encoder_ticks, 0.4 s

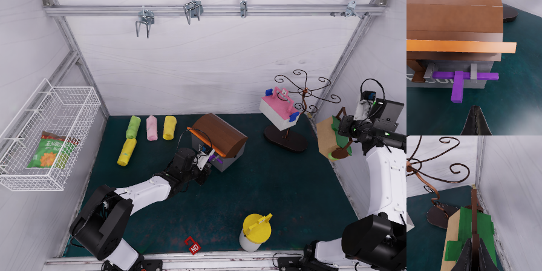R joints -24 81 87 -40 -6 -5, 389 -456 328, 80 -24 -55, -28 -96 1, 9. L joints -34 90 47 10 12 6, 347 33 124, 57 -62 -53, -73 -68 1, 0. Camera -133 63 875, 65 -1 -76, -2 -100 0
1777,2969,3042,1594,1983,1990,9,1661,3071,2578,2166,2182,2114,0

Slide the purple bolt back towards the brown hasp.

1781,2887,2799,1802,1997,1985,0,1665,3118,2621,2194,2187,2116,0
